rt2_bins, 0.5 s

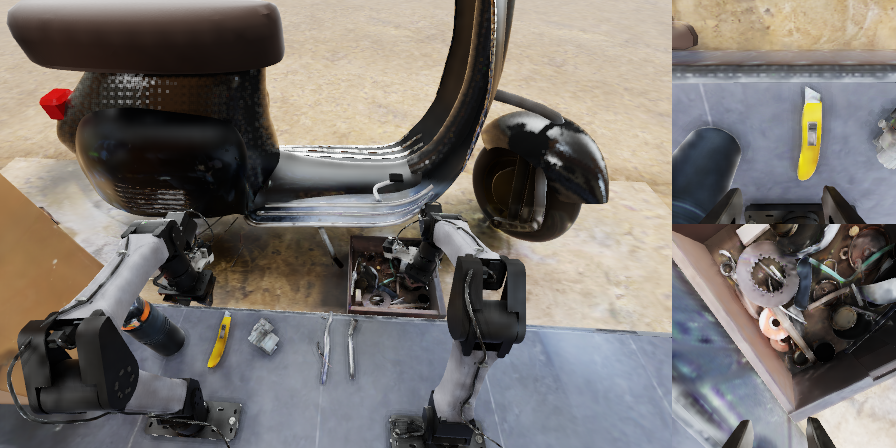R 366 -249 217, 4 9 -100, 87 -49 -1, 34. L 227 300 289, -5 -1 -100, 0 -100 1, 52. Camera -87 -55 974, 65 4 -76, 6 -100 0

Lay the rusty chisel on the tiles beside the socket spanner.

0 147 112 77 123 146 192 158 128 128 128 128 128 128 111
